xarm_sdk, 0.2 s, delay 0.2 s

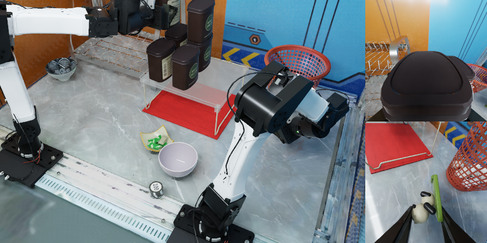R 388 -364 70, 52 56 -65, 83 -52 21, 49. L 425 53 352, 98 -13 -15, -13 -99 2, 66. Camera -437 -434 807, 66 32 -68, 44 -90 0
right.set_servo_cartesian([388.2, -363.7, 70.3, 161.9, -47.1, 71.2])
right.set_gripper_position(440)
left.set_servo_cartesian([424.6, 52.9, 352.2, 174.0, -81.5, -1.3])
left.set_gripper_position(588)

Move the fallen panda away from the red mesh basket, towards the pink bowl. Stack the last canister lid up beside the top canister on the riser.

right.set_servo_cartesian([377.4, -350.1, 43.4, 163.1, -49.7, 73.0])
right.set_gripper_position(57)
left.set_servo_cartesian([472.3, 53.9, 372.3, 36.7, -82.8, 140.4])
left.set_gripper_position(220)
